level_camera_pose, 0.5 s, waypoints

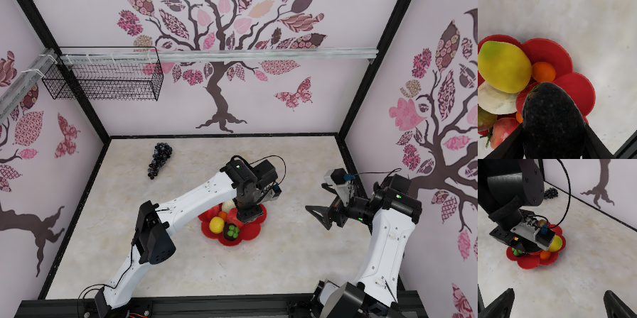R 224 614 367, -69 44 57, 64 2 77, 92. L 32 753 393, 11 99 11, 40 6 -92, 51. Camera 888, 0 77 64, 100 0 0
R556653342431544557564502577092 L508688348511599511540506408051

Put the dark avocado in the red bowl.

R556653342431544557564502577093 L509702346510599507549501413046
